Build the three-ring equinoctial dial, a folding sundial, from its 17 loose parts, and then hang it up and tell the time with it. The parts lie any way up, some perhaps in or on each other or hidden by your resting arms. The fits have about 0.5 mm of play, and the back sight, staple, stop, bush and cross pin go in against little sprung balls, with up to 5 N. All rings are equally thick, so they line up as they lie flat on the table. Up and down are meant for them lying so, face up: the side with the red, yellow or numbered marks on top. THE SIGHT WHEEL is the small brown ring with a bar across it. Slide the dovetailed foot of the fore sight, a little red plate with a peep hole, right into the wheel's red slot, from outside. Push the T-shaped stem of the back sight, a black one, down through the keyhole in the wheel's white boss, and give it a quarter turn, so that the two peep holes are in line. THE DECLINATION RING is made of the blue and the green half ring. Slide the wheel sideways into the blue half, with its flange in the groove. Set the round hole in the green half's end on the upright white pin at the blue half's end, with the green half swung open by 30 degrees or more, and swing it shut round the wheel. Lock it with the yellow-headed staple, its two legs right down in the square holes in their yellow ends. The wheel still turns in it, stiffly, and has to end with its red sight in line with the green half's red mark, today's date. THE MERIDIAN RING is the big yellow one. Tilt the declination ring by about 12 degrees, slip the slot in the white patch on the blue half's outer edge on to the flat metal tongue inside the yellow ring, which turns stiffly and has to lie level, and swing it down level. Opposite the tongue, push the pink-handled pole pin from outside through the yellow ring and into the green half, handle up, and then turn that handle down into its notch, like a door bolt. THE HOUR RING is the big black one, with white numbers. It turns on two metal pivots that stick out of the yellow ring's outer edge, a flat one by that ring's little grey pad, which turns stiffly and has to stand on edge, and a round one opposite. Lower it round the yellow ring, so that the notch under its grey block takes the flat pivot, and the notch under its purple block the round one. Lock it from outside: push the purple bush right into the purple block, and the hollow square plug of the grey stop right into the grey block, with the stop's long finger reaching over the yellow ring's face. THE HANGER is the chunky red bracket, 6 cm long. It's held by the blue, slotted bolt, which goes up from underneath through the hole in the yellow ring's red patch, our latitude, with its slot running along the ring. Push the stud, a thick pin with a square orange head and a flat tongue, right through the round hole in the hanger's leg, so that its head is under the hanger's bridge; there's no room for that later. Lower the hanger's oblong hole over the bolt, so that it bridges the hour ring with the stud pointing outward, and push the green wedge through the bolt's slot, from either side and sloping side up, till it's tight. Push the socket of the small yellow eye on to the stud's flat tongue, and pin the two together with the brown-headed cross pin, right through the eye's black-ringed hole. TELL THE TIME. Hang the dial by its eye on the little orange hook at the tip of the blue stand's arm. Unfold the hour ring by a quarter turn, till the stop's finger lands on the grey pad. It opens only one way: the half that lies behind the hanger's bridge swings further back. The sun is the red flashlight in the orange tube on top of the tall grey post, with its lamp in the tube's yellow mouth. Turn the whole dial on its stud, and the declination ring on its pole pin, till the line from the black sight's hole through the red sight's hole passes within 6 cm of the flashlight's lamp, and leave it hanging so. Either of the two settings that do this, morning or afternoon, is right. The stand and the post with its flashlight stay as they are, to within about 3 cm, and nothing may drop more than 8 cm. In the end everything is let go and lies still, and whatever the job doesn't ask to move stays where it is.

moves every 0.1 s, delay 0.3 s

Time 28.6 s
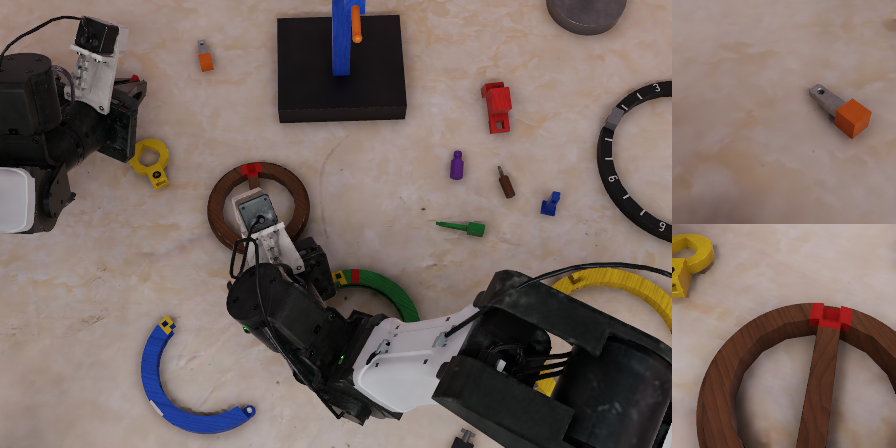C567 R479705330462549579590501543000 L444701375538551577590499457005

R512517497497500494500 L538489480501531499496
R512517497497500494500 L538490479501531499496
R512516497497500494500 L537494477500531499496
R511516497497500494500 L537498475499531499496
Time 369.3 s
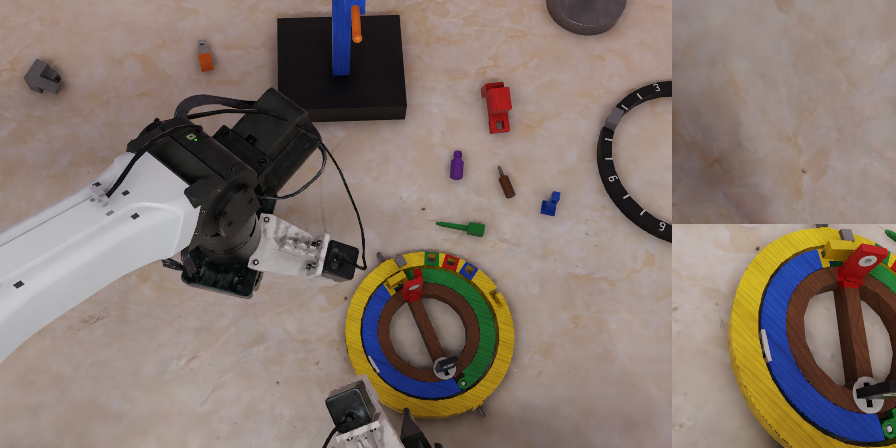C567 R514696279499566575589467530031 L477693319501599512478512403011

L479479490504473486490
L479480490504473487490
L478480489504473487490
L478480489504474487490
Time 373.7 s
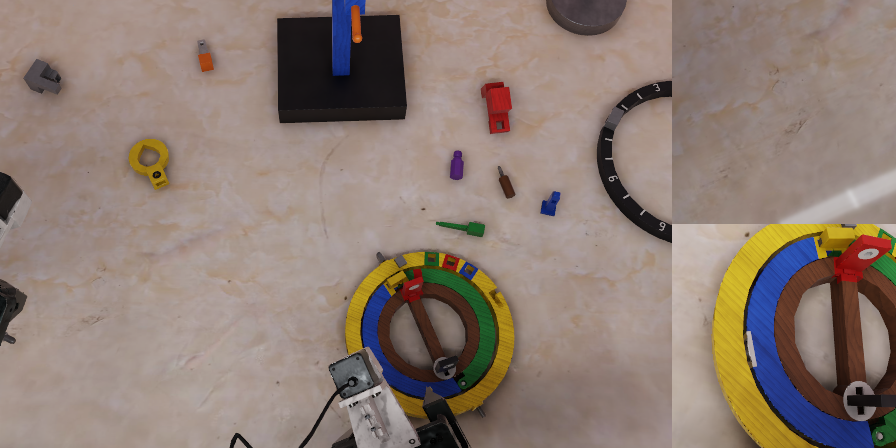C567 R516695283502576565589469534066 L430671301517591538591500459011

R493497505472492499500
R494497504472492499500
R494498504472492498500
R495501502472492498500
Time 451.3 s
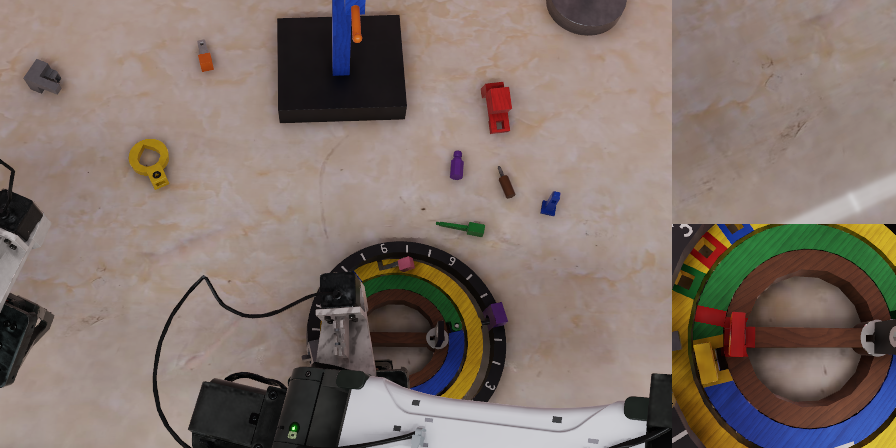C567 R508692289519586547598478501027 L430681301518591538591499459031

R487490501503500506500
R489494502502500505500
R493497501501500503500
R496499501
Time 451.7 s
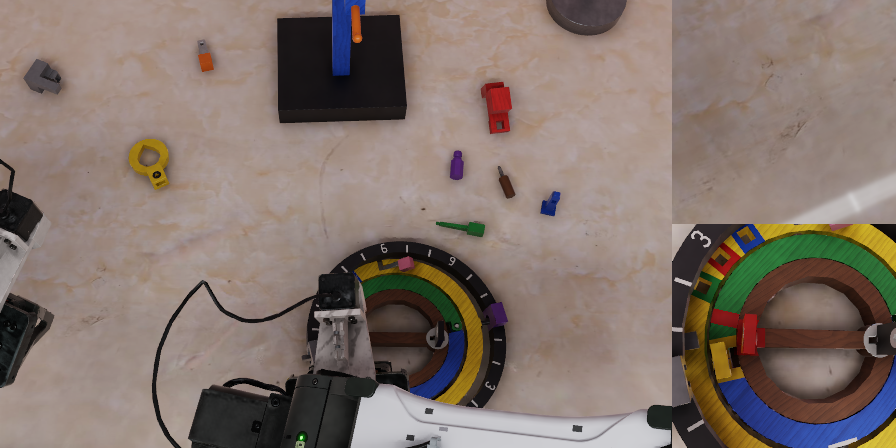C567 R507690289515586549598481502027 L430681301518591538591499459031

hold
hold
hold
hold
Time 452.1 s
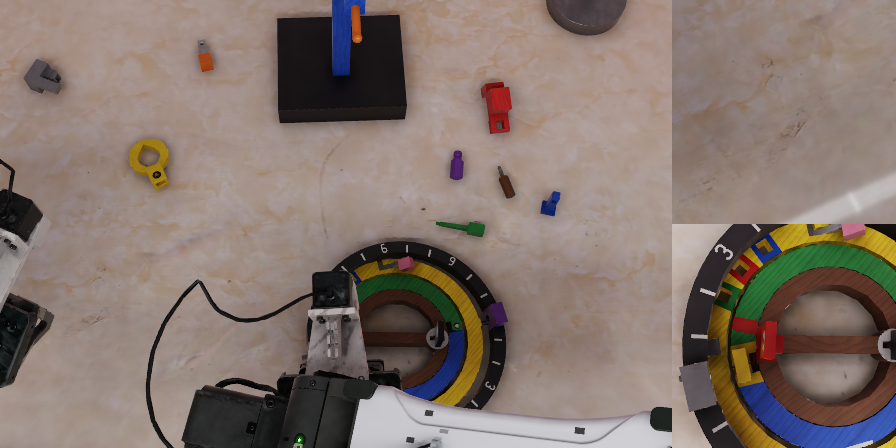C567 R505688289512585551599485501027 L430681301518591538591499459031

hold
R509501503494497499474
R518502507489494499474
R530501512485493500491
R539502514482491501500
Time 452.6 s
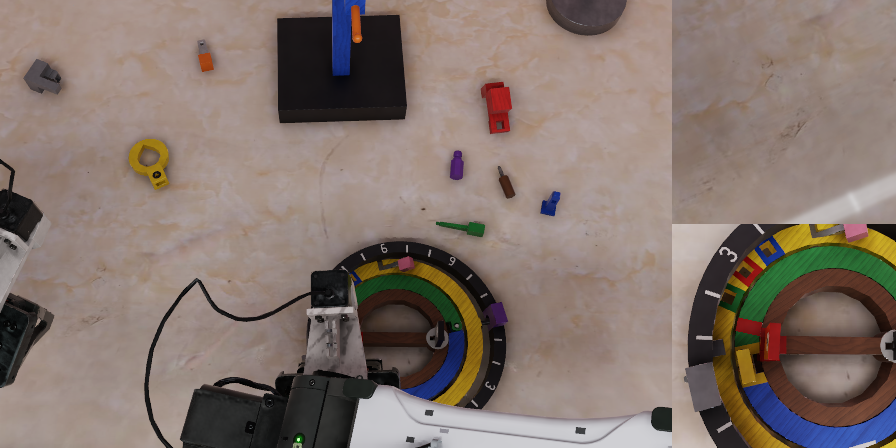C567 R504688289512585551599486502018 L430681301518591538591499459031

R535504511482490501500
R532510509481489501500
R530515509481488501500
R532518509480488501500
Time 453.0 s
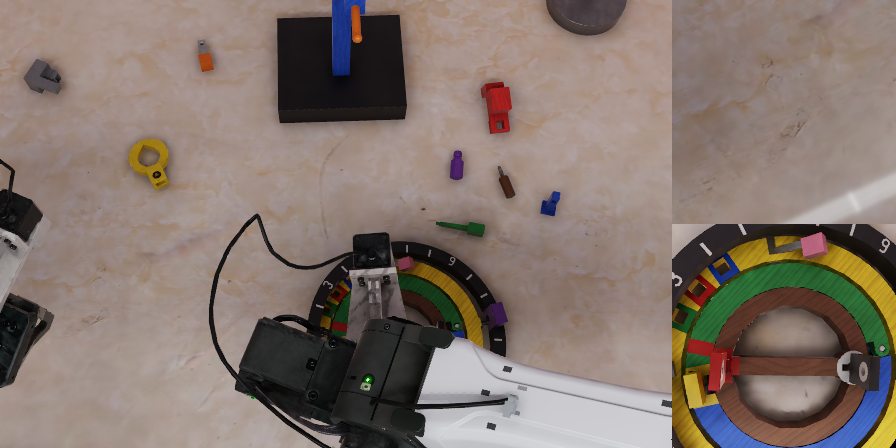C567 R514686295509590542599488504000 L430681301518591538591499459031

R532519509481488503500
R530521508481488504500
R529523508482488504500
R527525508483488505500
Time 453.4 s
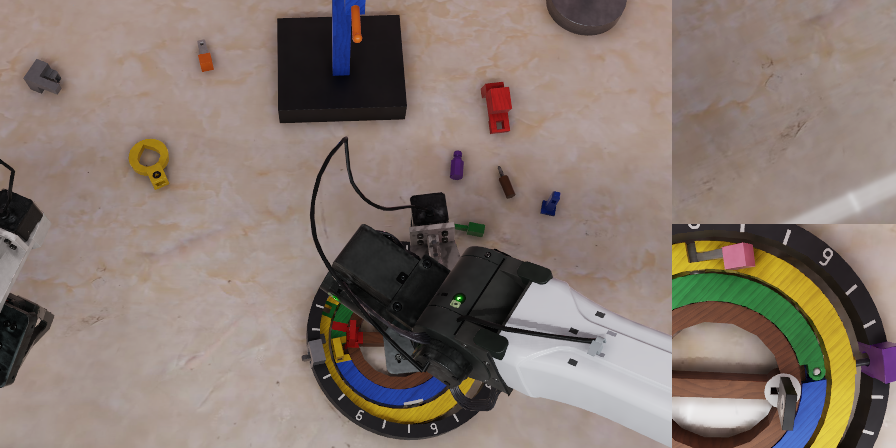C567 R525687301508595530599489509000 L430681301518591538591499459031

R525528509484489505500
R522530507484490504500
R515535503486491503500
R509535499488492504500
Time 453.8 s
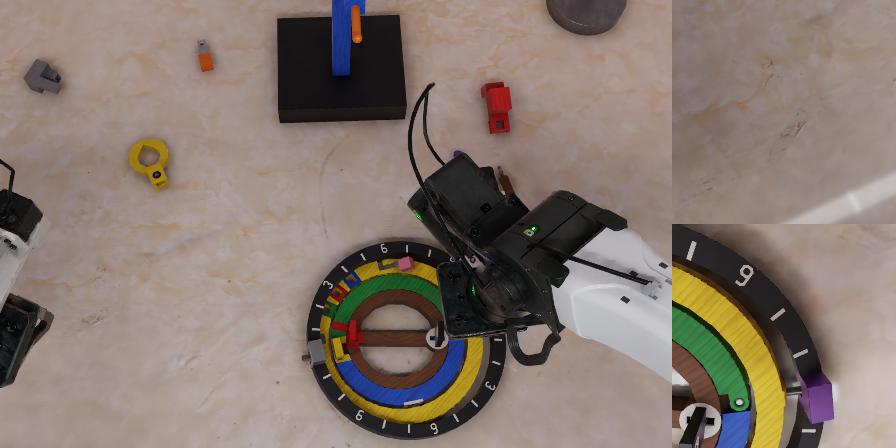C567 R539692308504599515599494514000 L430681301518591538591499459031

R504529496491493504500
R500526494493495504500
R498524494495496504500
R497520493495497503500
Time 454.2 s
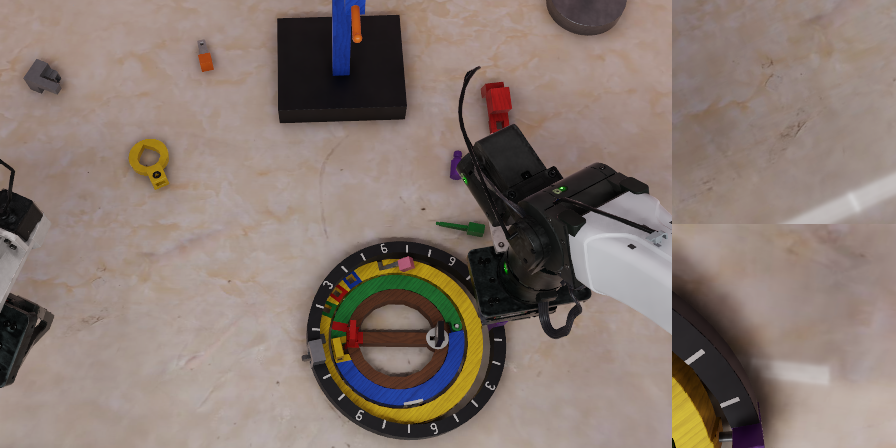C567 R546700311503600505598496518000 L430681301518591538591499459031

R496520492495498503500
R495519492495499503500
R496519490495499503500
R494516489494499502500
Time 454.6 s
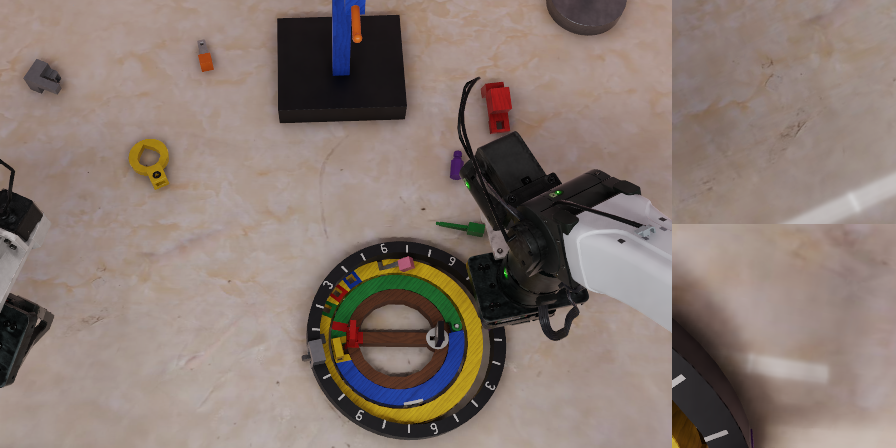C567 R546705312503600504598496521000 L430681301518591538591499459031

R491512488494499502500
R490510489495499502500
R490508490495499503500
R491508491495500503500
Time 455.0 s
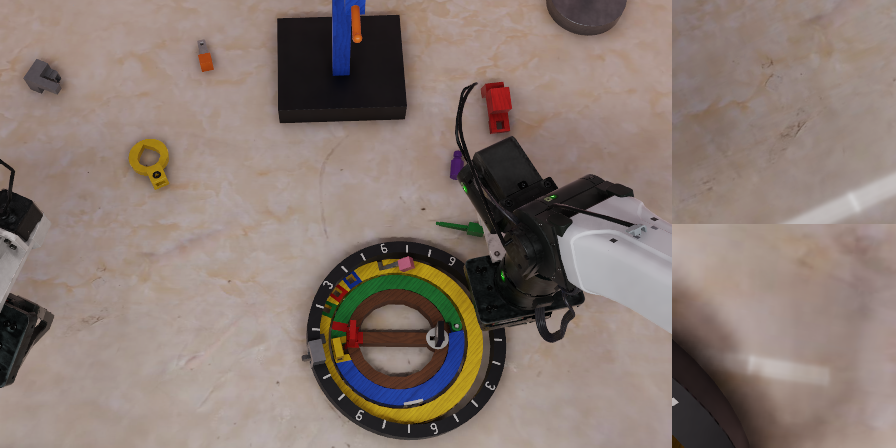C567 R546707311503600504598497521000 L430681301518591538591499459031

R492508492495500503500
R493508492495500503500
R493507493495500503500
R493507493496500503500
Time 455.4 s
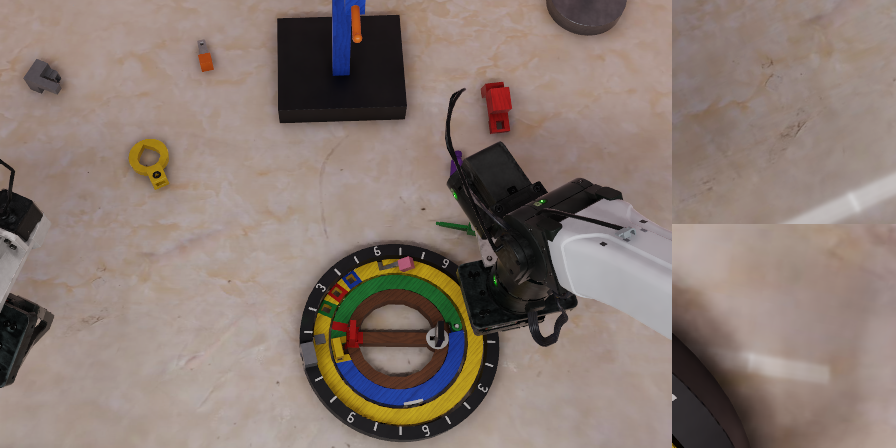C567 R544707311503600503598496522000 L430681301518591538591499459031

R493507493496500503500
R493507493496499503500
R494507494496499503500
R495505494496499503500
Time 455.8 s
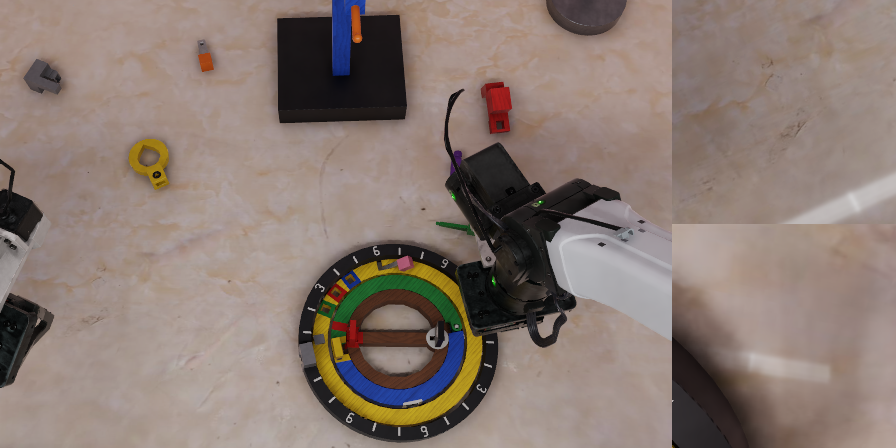C567 R544708310503600503598496521000 L430681301518591538591499459031

R496503496498500503500
R497501497
R499501498
R501501498
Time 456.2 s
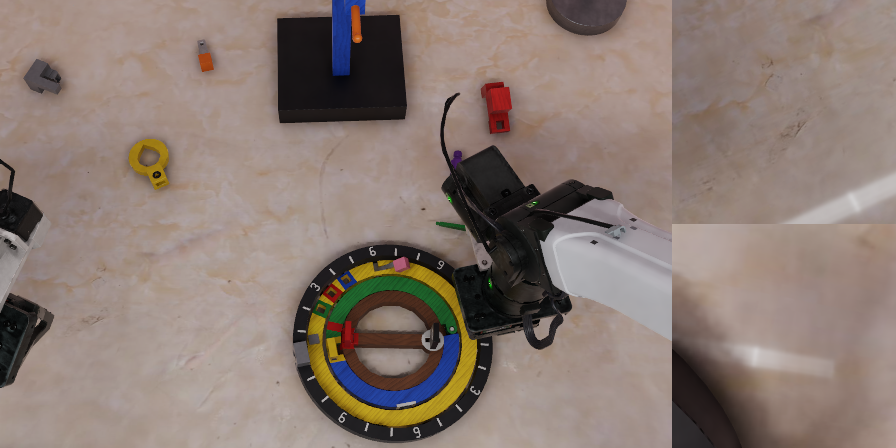C567 R543709309501600500598498522000 L430681301518591538591499459031

R502501498
R502500499
R502500499
R502499499
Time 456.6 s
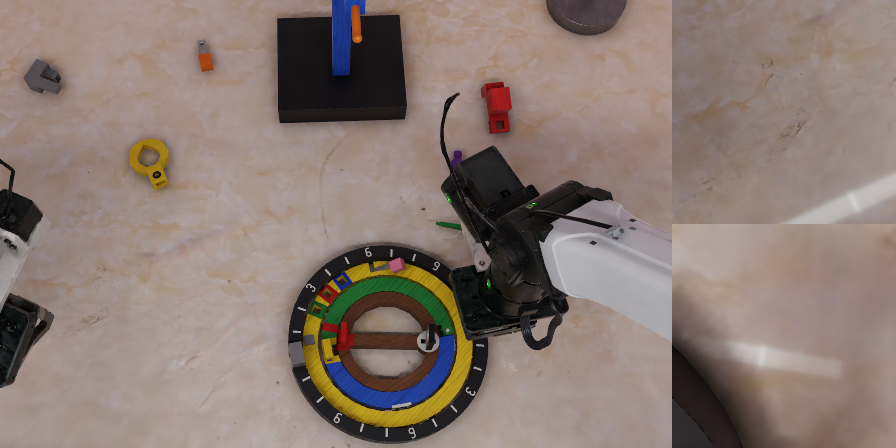C567 R542709309499600500598501522000 L430681301518591538591499459031

R502499500
R502499500
R502499500
R502499500
R502489499499500499500
R503479498
R499466497503500501500
R493454500508500504500
R487455493513499507500
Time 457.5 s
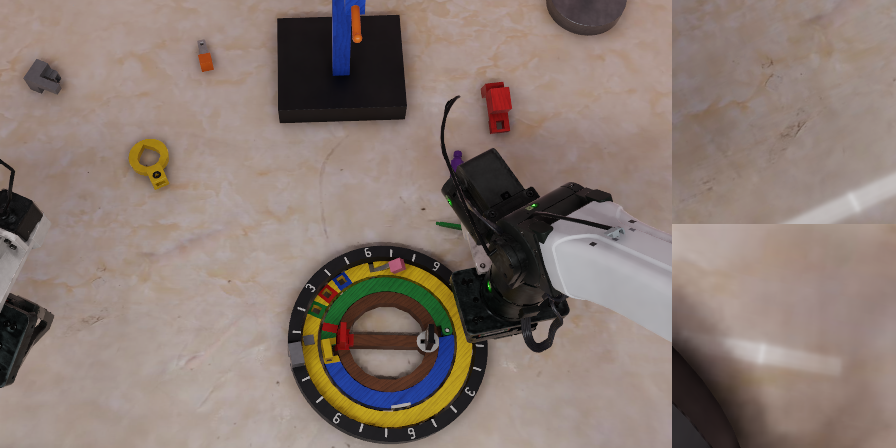C567 R543709308500600498598500522000 L430681301518591538591499459031

R485461486515498508500
R484467479516498509500
R485472477517499510500
R484471481519500511500
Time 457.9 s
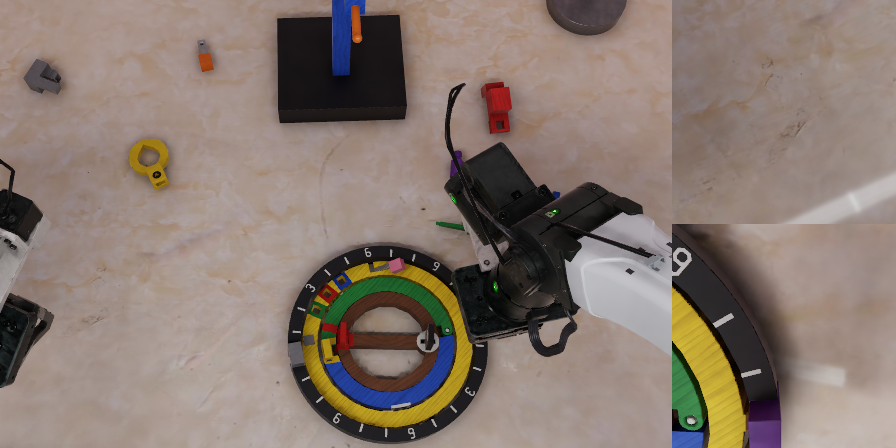C567 R539697306494600507597504524000 L430681301518591538591499459031

R483470485521501512500
R482469488520501512500
R482470489520501512500
R486476494516502510500
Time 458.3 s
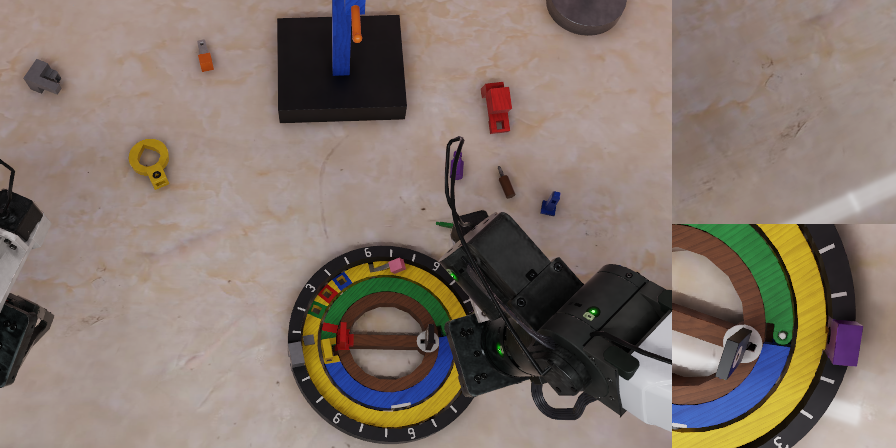C567 R533688295482596521594510532000 L430681301518591538591499459031

R489481498513503508500
R494488506509505506500
R497492509507505504500
R498493511506505503500
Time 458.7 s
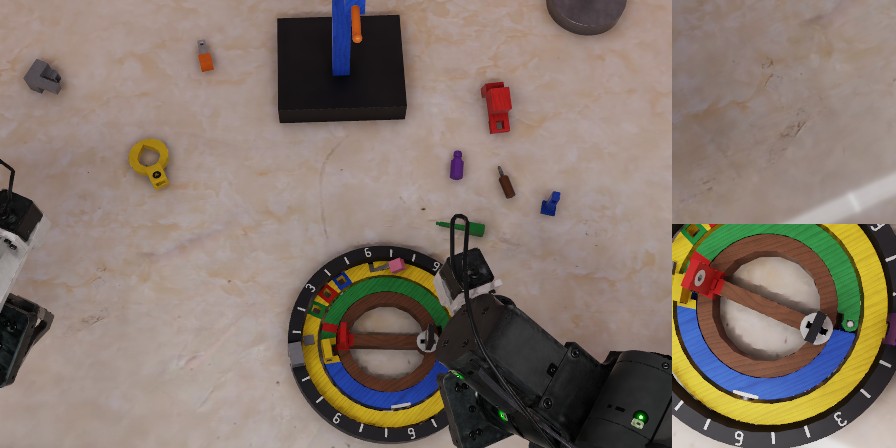C567 R528681288471590533591515539000 L430681301518591538591499459031

R498493510506504502500
R497492510506503503500
R497493509505502503500
R497494508504502502500
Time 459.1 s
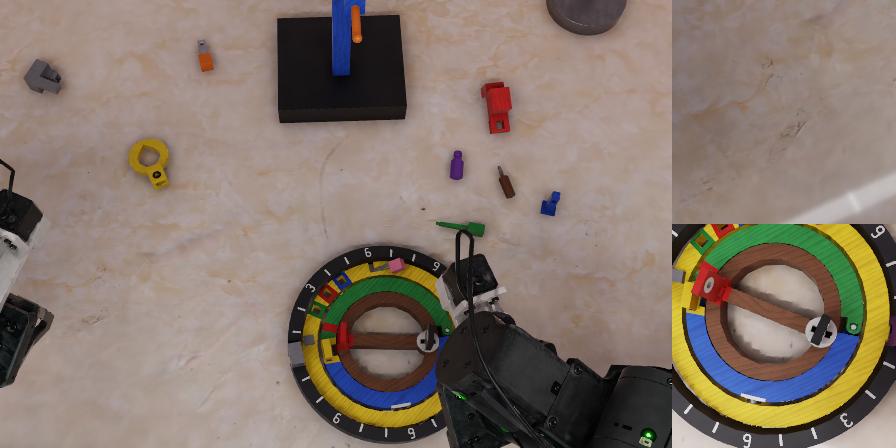C567 R527680287470588537591515538000 L430681301518591538591499459031

R499496505503501501500
R499497503
R500498502
hold
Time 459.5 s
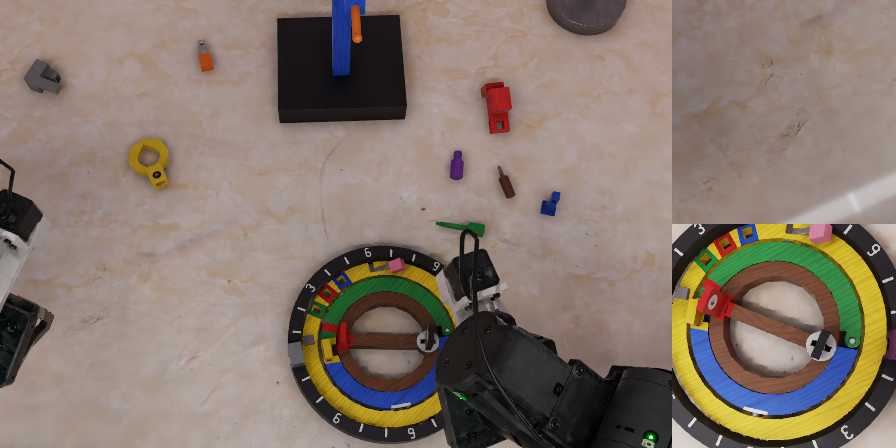C567 R527679288469586540591516537000 L430681301518591538591499459031

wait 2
R501505509499497499500
R503512518499495497500
R507520527498494495500
R508528527496493493500
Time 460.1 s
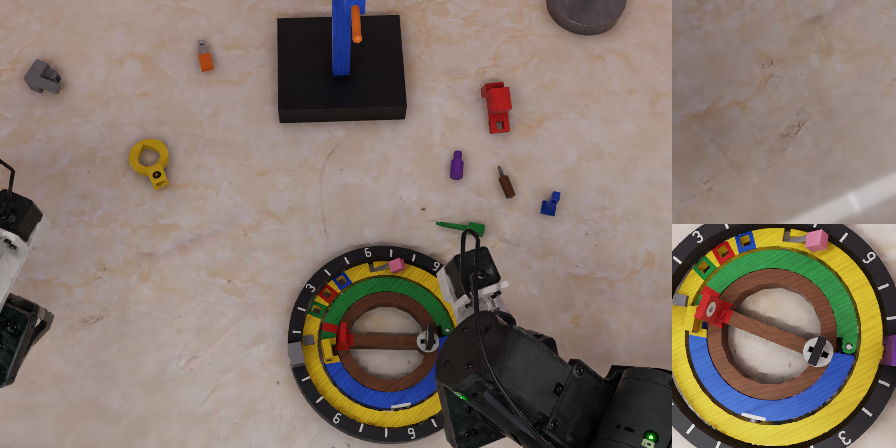C567 R527678289469585542592515537000 L430681301518591538591499459031

R509530527495492492500
R503521517496491495500
R503520518497491496500
R505521522497492496500
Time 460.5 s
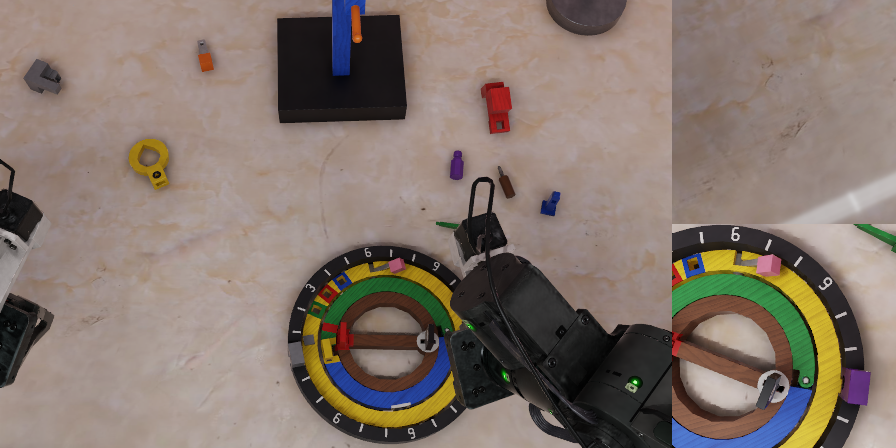C567 R531682298474587542593511535000 L430681301518591538591499459031

R509527528495494494500
R505522521496494495500
R502519521497494497500
R500516525499494498500
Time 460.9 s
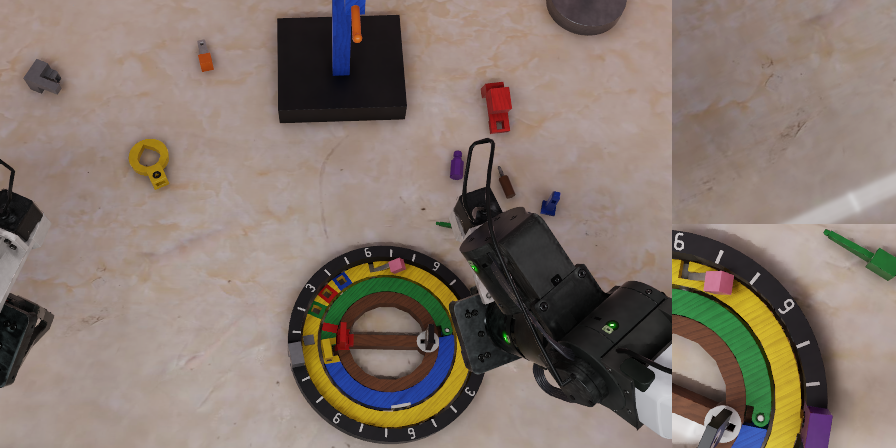C567 R535691307480591537593505537000 L430681301518591538591499459031

R501517526498496498500
R500520519498496499500
R497519511499496501500
R495514506500496502500
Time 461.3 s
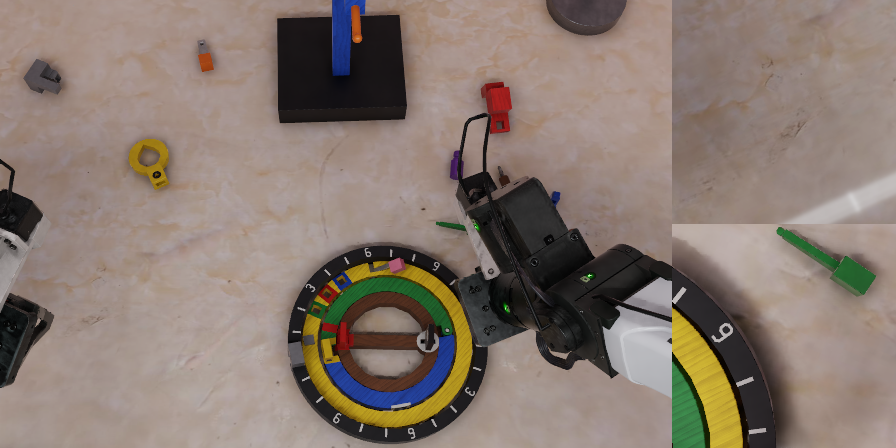C567 R539699314486593533593500538000 L430681301518591538591499459031

R496515501499497501500
R498517496497498501500
R500519494496498500500
R500516493496498500500
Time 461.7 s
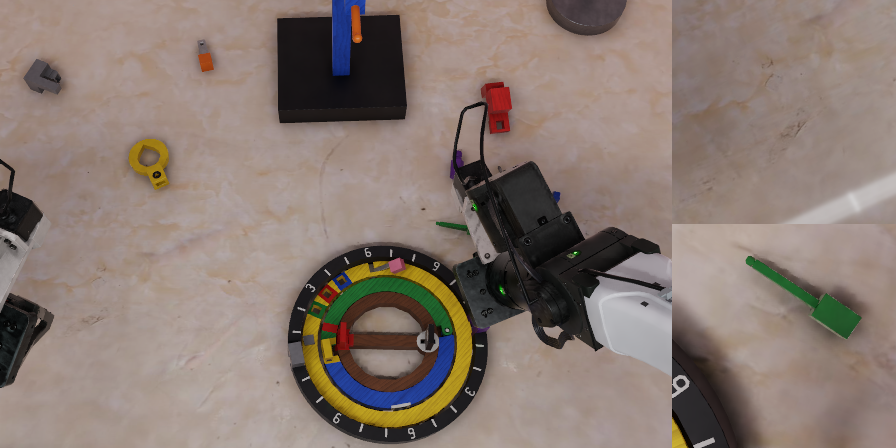C567 R540703319488593534592498539000 L430681301518591538591499459031

R497513492497498501500
R495511492497498501500
R494511490496498500500
R492510490496498500500
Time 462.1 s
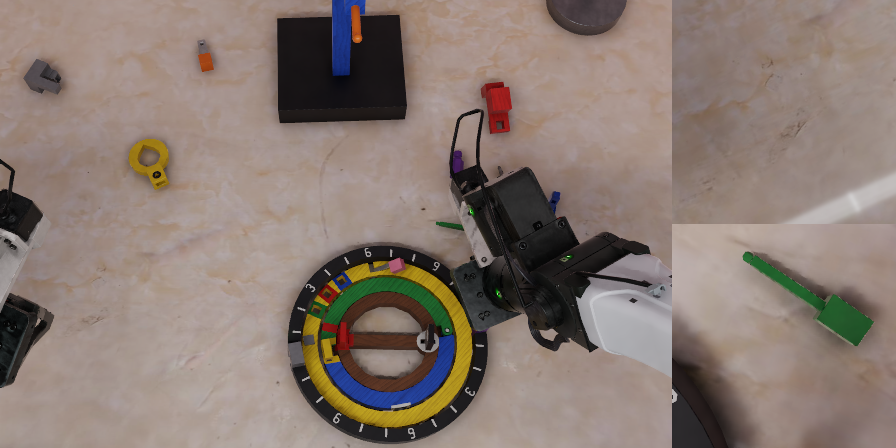C567 R540706319488593534592498539000 L430681301518591538591499459031

R492509489496498500500
R494507491496499501500
R497507493496500501500
R499507493496500500500
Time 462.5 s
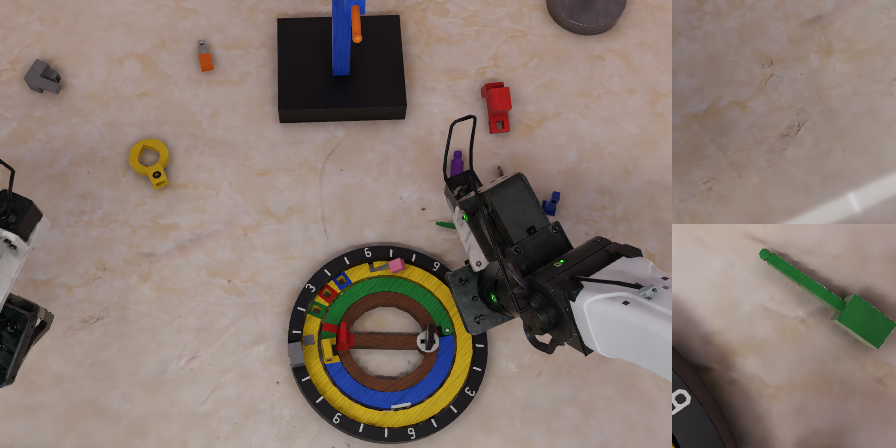C567 R538707318487593533591498541000 L430681301518591538591499459031

R499507493496500500500
R499507493496500500500
R499507493497500500500
R499506494497500500500
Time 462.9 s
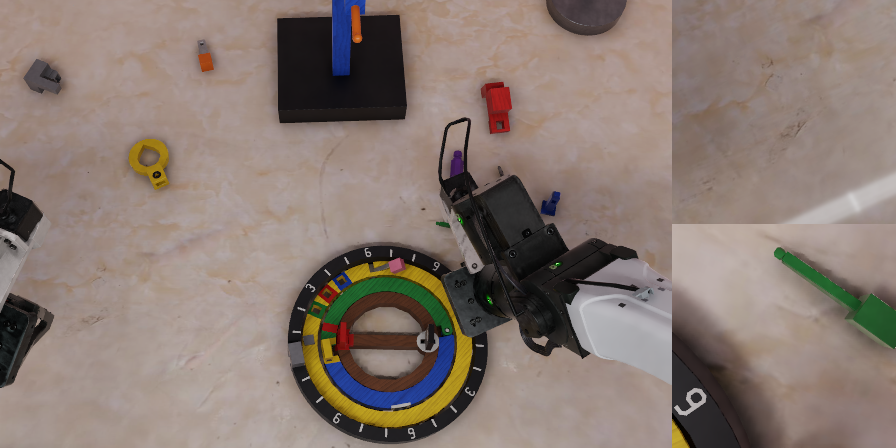C567 R537707318487593533591499541000 L430681301518591538591499459031

R499504495
R500504495
R499503496
R499502496
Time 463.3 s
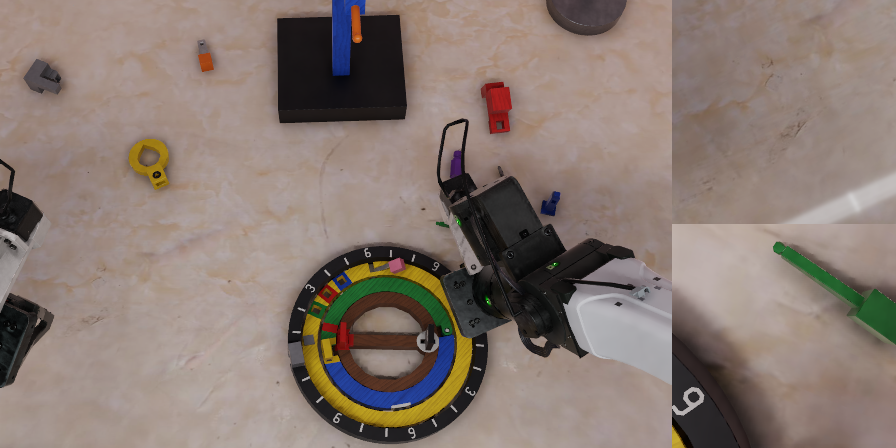C567 R537708318487594533592499540000 L430681301518591538591499459031

R500502496
R500502496
R500502497
R500502497
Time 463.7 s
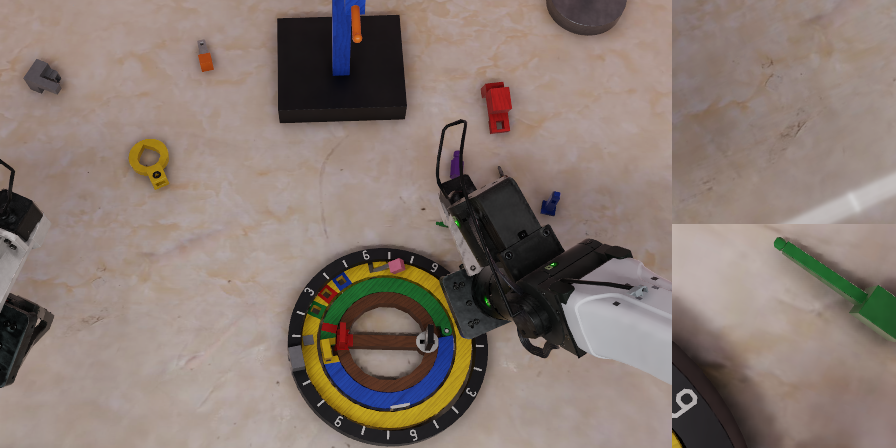C567 R537708317487594532592499540000 L430681301518591538591499459031

R500502497
R500502497
R500501497
R500501497
R500501498
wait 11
R501490498499499500500
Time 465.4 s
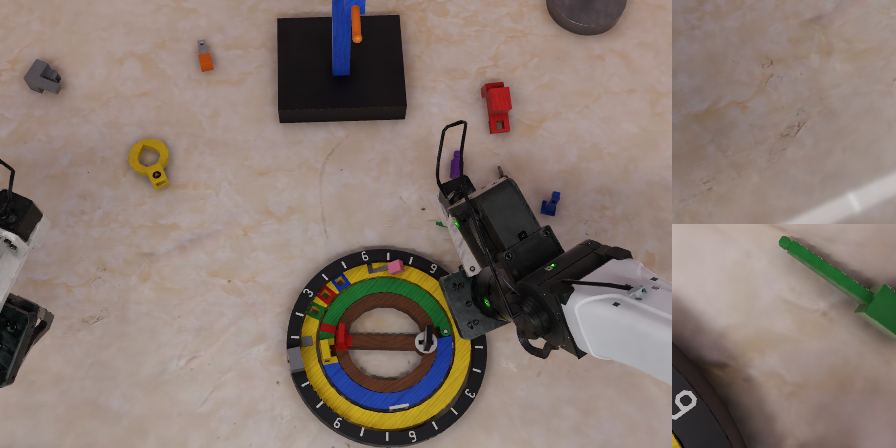C567 R537709317487594532592499540000 L430681301518591538591499459031

R502479496
R497466489499496502500
R492454487503494505500
R485452483508491509500
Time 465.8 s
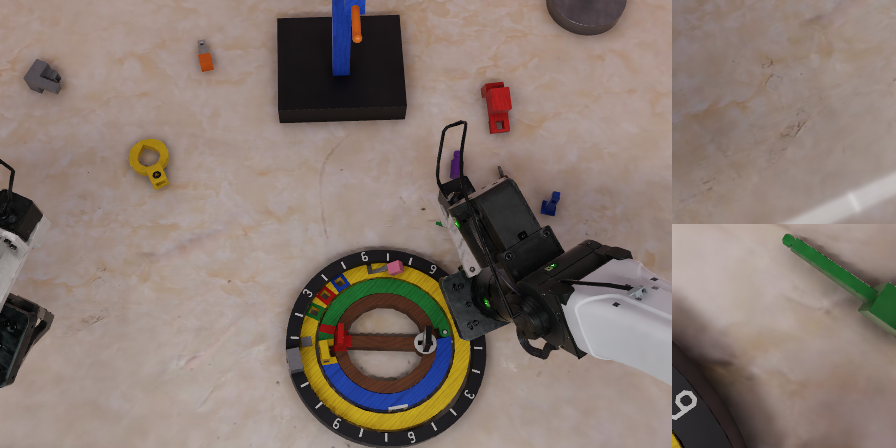C567 R537709316486594530591500541000 L430681301518591538591499459031

R481457480510489512500
R486468481509490510500
R490477482508492508500
R492479488508493507500
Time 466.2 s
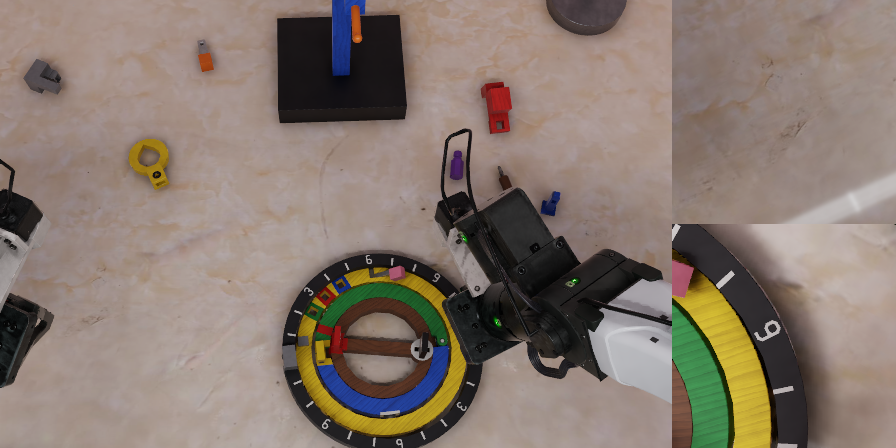C567 R534700307478594525587508548000 L430681301518591538591499459031

R491478493509495507500
R492478498509496507500
R493480501509497506500
R495483505509499504500
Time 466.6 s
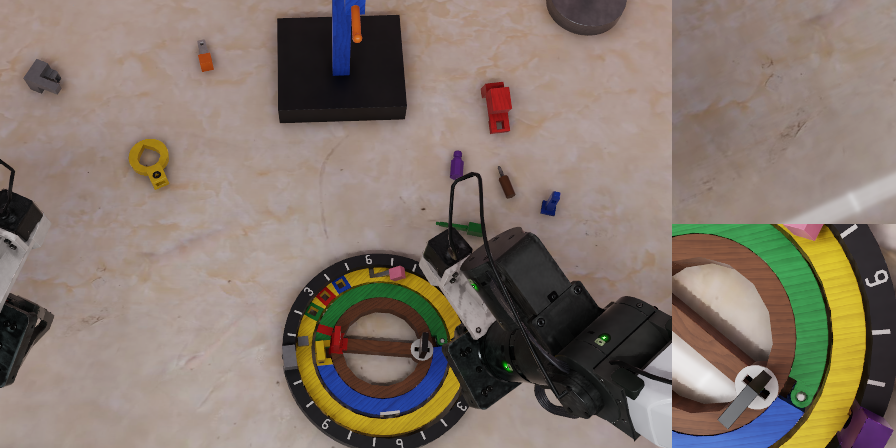C567 R530695297467591523580515558000 L430681301518591538591499459031

R495483506509500504500
R495483508509500504500
R496483507509501504500
R495482507509501505500
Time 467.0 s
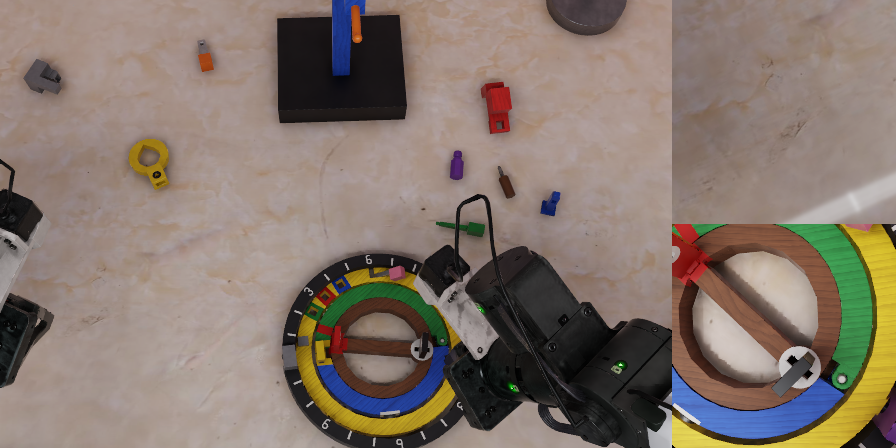C567 R528693293461590522576517563000 L430681301518591538591499459031

R495483507509501505500
R496484510509502504500
R497485512509503503500
R497485514508503503500
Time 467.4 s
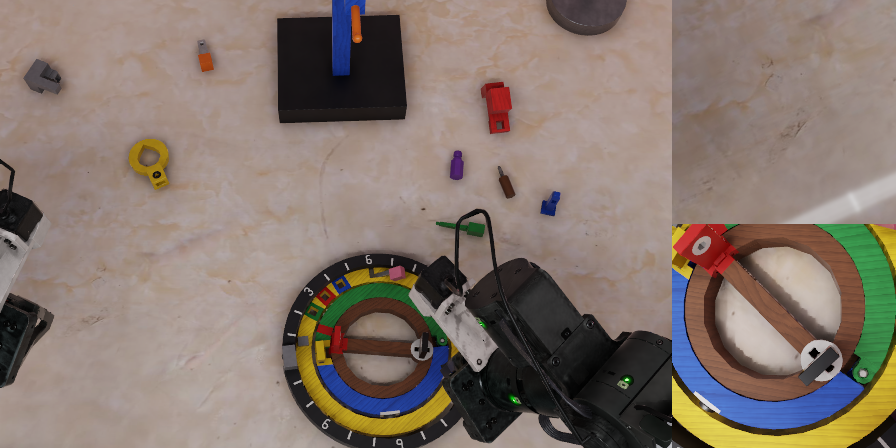C567 R527692290459589521573518566000 L430681301518591538591499459031

R498486515508504503500
R498486516508504503500
R498485516509504503500
R498486515508504503500
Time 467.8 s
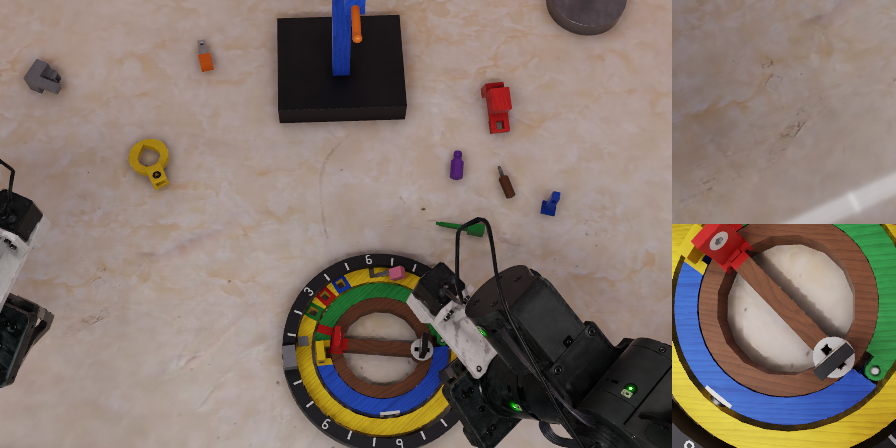C567 R527692289458588521572519567000 L430681301518591538591499459031

R498488513507503502500
R497492511505502502500
R498494508503502501500
R497495505
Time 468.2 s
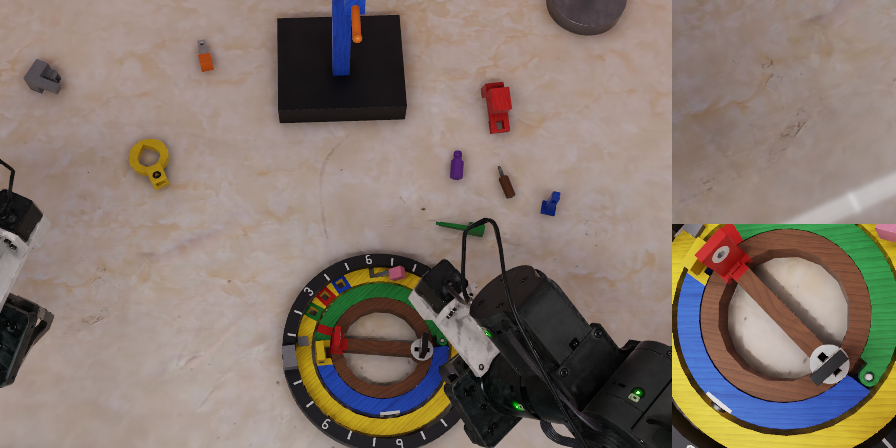C567 R527690290456587524572518567000 L430681301518591538591499459031

R498496503
hold
hold
hold
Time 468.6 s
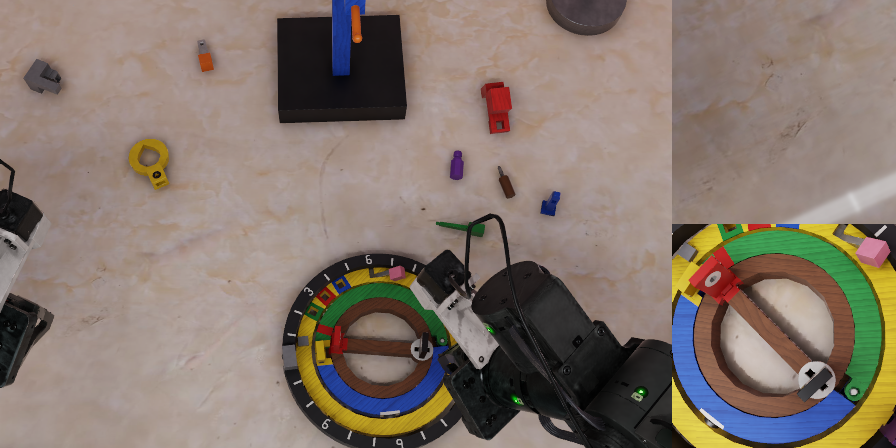C567 R526688292456585528573516566000 L430681301518591538591499459031

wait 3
R513500500499500497500 L509503502497495501470
R527500501499501495500 L518507504495490501470
R539497504499503493500 L530511505493489501489
R544494503500503493500 L532512507493487502500
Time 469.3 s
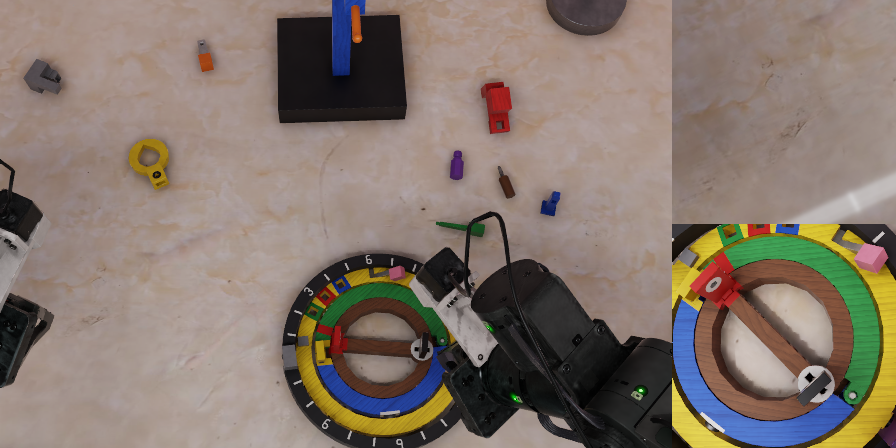C567 R526688293456585529574516566000 L430681301517591538591499459021

R544494501499502493500 L533512508493485502500
R543495500498502493500 L534511509494485502500
R542495500498501493500 L535508512495484502500
R542495500498501493500 L537507512496485502500
